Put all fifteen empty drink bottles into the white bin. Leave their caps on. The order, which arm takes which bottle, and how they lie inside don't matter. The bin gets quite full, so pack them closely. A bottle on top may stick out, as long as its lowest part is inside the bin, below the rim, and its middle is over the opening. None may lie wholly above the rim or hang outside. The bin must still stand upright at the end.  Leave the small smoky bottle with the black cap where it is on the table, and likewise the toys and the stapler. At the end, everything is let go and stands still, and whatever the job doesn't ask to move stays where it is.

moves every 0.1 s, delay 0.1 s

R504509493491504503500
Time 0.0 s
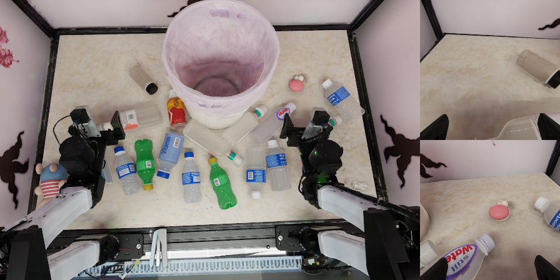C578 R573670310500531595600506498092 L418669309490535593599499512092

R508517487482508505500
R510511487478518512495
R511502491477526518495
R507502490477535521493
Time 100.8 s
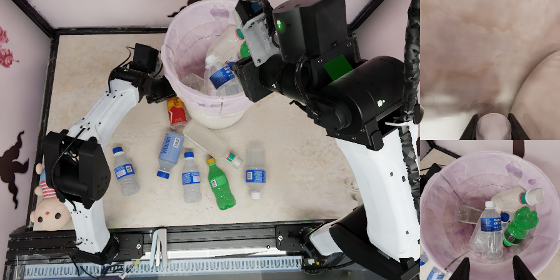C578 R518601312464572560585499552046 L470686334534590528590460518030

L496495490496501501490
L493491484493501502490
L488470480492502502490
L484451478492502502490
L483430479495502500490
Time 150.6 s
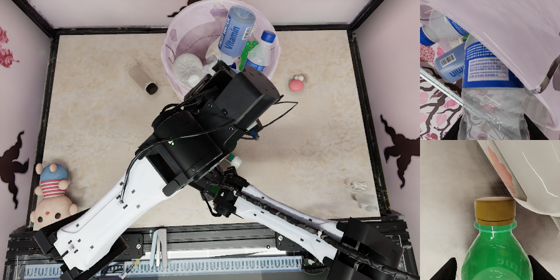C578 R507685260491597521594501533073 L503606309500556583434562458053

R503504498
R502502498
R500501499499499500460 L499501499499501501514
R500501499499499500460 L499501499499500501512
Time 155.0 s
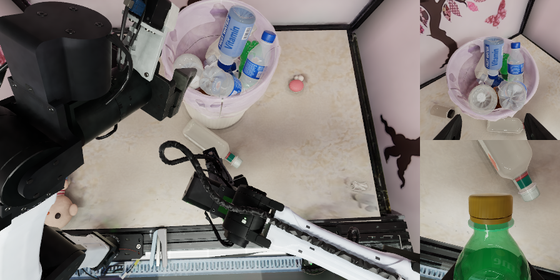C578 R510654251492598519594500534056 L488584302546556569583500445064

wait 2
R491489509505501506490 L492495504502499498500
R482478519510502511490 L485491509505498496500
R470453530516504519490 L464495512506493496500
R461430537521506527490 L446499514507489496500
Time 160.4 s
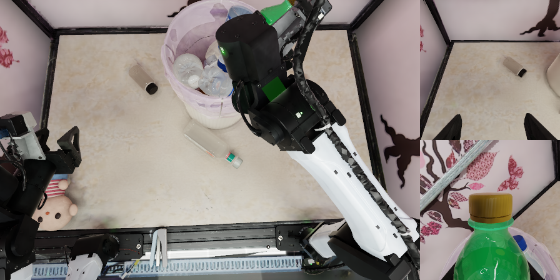C578 R527595328523535591576551461056 L418624284497550587600500504064

R493544509489499491490
R494536507491499493490
R496529505493500494490
R496522504494500496490
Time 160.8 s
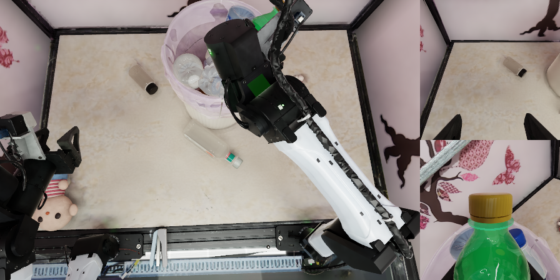C578 R526601330525538589578546458056 L418624284497550587600500504064

R497520503495500496490
R498518503495500496514
R498515503496499497512
R498515503496500497511
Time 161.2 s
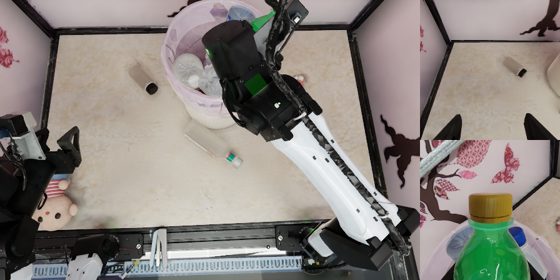C578 R525603330525539588579545458068 L418624284497550587600500504064

R498515502496500497500
R498515502496499497500
R499511501497499498500
R500507500497499498500
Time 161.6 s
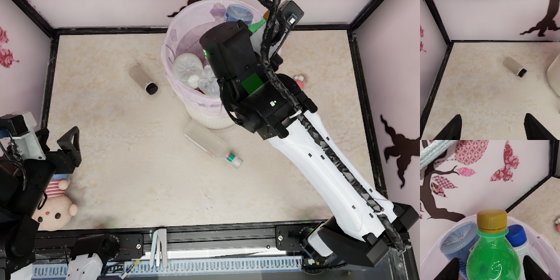C578 R525606331526541588580542457068 L418624284497550587600500504064

R500503499498499498500
R502497497497496496500
R504492495496494494500
R508473488495487491500
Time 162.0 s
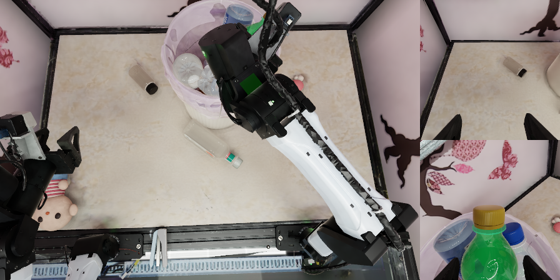C578 R525607330526543587582538457068 L418624284497550587600500504064

R513453481495482489500
R510441472494471487500
R506434464494462486500
R495448460492454485500
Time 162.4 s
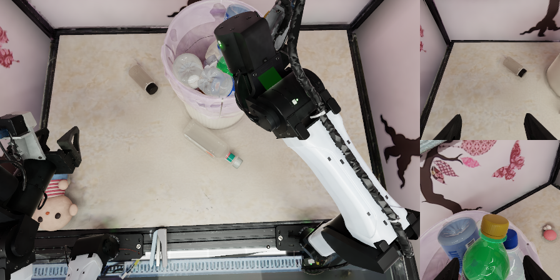C578 R528597326514547587593524472068 L418624284497550587600500504064

R484465462491450484500
R475484462491448482500
R470493462491447482500
R471491459495449485500
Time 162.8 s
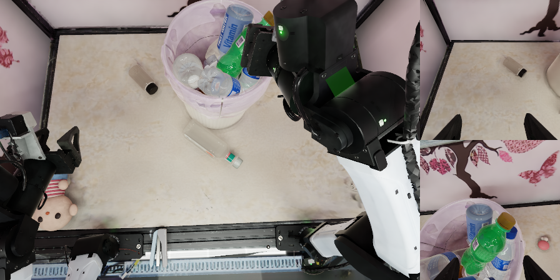C578 R525590317483556581599508515068 L418624284497550587600500504064

R474482459500451489500
R483482471503466494500
R492478482505479499500
R496480489505489502500
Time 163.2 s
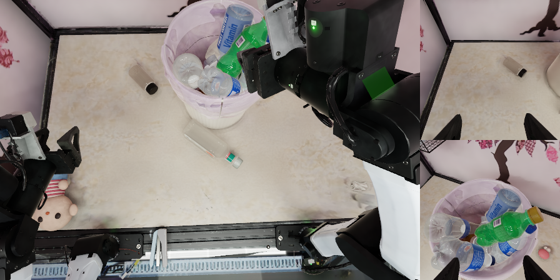C578 R521587310464560571589500545068 L418624284497550587600500504064

R497483492505493503500
R496488494503495502500
R497489495503496502500
R498488495504497502500
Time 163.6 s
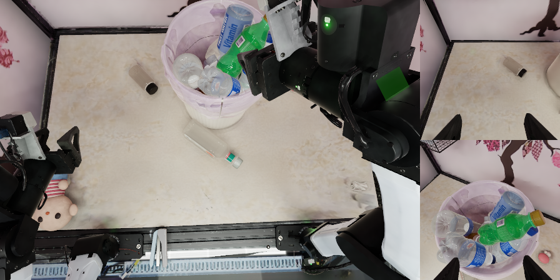C578 R521585309460559570587499550068 L418624284497550587600500504064

R497489496503497502500
R498490496503497503500
R498489497503498503500
R499491498503499502500
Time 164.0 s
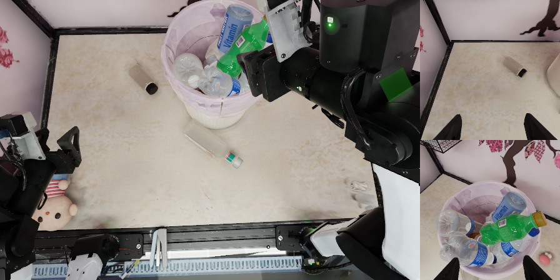C578 R520584309458558569585500552068 L418624284497550587600500504064

R501491498503500502500
R501492498
R501495499
hold
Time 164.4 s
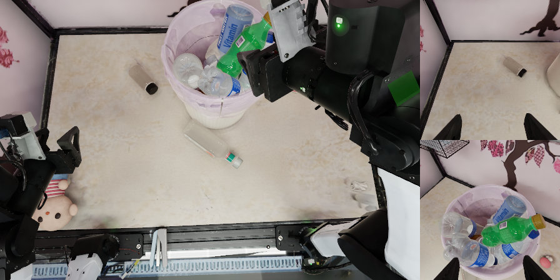C578 R521581308456555571585500552068 L418624284497550587600500504064

R499504502
R499505502
R499504502
R499504502
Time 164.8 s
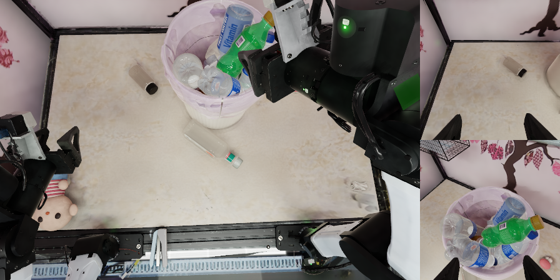C578 R521581308456555571585500552068 L418624284497550587600500504064

R499504501
R500504502
R500504502
R500503502
R500503501
R507498506502502501500 L509505499494506505500
R515492510506503503500 L518509498488513511500
R539496509508508504500 L539506503484524517500
R559493502511511505500 L556505506481533521500
R572494490513513505500 L567503504481538522500
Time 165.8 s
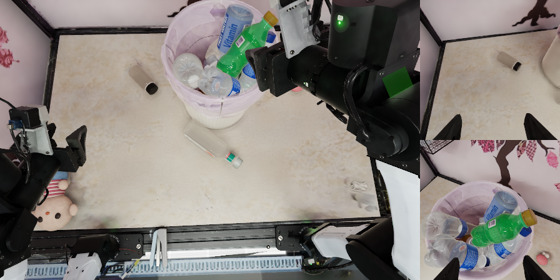C578 R531590312464558573590500544068 L428623287507559581598511483064

R572494486515513505500 L569503500482540523500
R564508481514512503500 L569508492483540524500
R559519481512512502500 L569507486485541524500
R553529479510512501500 L567513479486540525500
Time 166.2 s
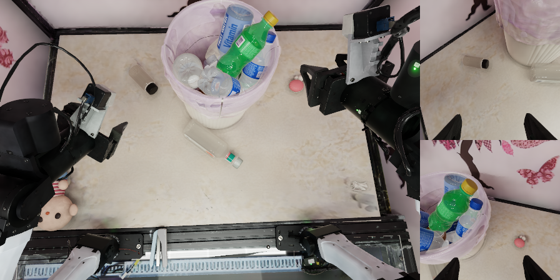C578 R554596307476552582596500528068 L450621291524571566581523446064

R550532477510512500500 L564518474486540526500
R545536474509511500500 L560524468487539527500
R541540472509511499500 L556527466488539528500
R531536475505509499500 L553534468491538530500
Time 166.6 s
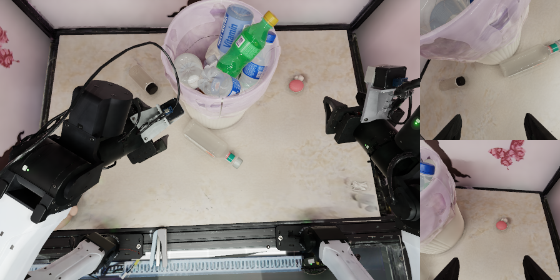C578 R575617296492551585600500509068 L478623285530585544539531413064

R521531479502507499500 L552538471494538531500
R509512490502503500500 L553546477498536532500
R503501496 L554550483501535531500
R500493500504499499500 L553556485503533531500
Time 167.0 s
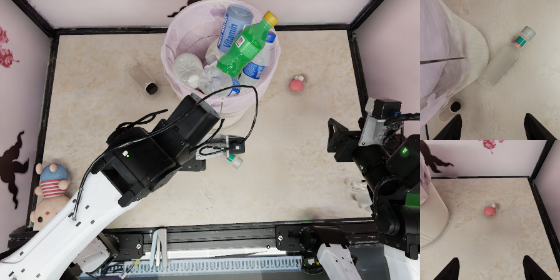C578 R580627291498553585600500502068 L500635279520593531493533406064

R499492500504499499500 L550559485505532530500
R499493500503499499500 L544563480504530529500
R498493499503499500500 L540565475504529529500
R499494499 L530555475501521522500
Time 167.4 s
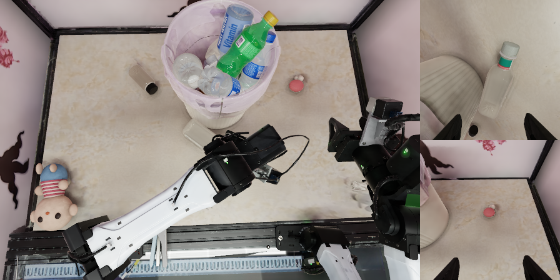C578 R580626291498552586600500503068 L519654274505595530455529416064

R499496500 L522545476499514516500
R499498500 L507525484498507510500
L499511492499503506500
L493505497499501505500
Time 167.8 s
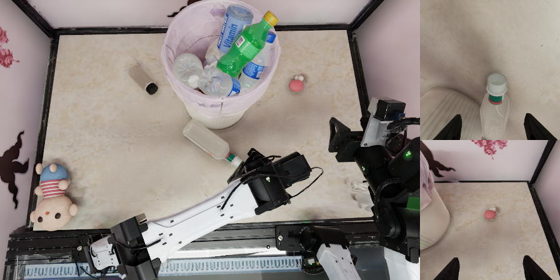C578 R580624291497550587600500503068 L527664268500596530443524422064

L492505496499501505500
L492505496499501505500
L492505496499501505500
L493505496499501505500
L494505496498501505500
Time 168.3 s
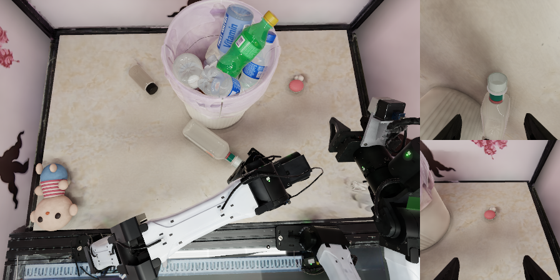C578 R580624291497550587600500503068 L526664268499595530442524422064

L495505497498501504500
L497505498
L499503499
L501502499
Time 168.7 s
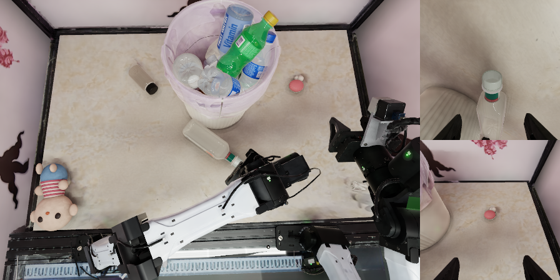C578 R580624291497550587600500503068 L525665267496596529441521422064

hold
hold
hold
hold
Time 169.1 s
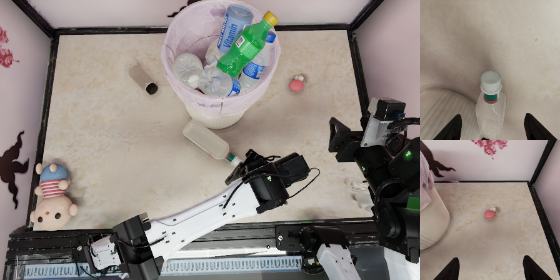C578 R580624291497550587600500503068 L525666267495596528440520422064

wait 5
L508506506502501496500
L515512513504501492500
L513529519504501493500
L506542523503501495500
